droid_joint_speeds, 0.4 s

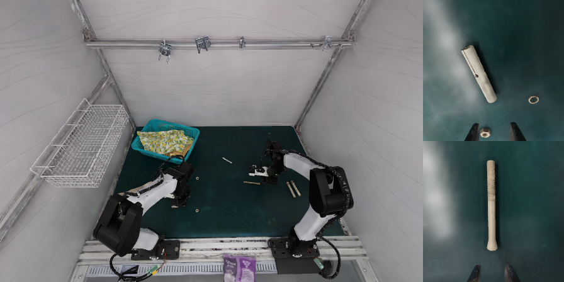R joints 7 100 62 -48 -14 -72, 305 -220 42, 4 25 -97, 98 -17 0, 22. L joints -28 81 47 -55 1 -104, 194 193 52, 1 -4 -100, 97 -24 1, 27. Camera -126 68 882, 65 -2 -76, -2 -100 1

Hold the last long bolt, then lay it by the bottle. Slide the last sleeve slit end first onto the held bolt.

[0.00, 0.00, 0.00, 0.00, 0.00, 0.00, 0.76, 0.03, -0.02, -0.08, 0.04, -0.03, -0.32, 0.70]
